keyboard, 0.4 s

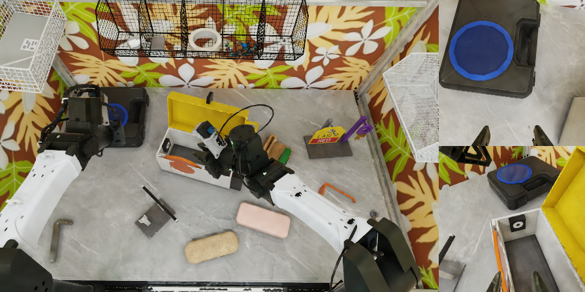R -49 645 315, -78 45 44, 52 7 85, 29. L -301 653 380, -8 78 62, 99 -2 15, 38. Camera 834, 1 89 46, 100 -1 0

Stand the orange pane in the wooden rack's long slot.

R> a26 f3 w9 i1 q7 l3 x1 L> x1
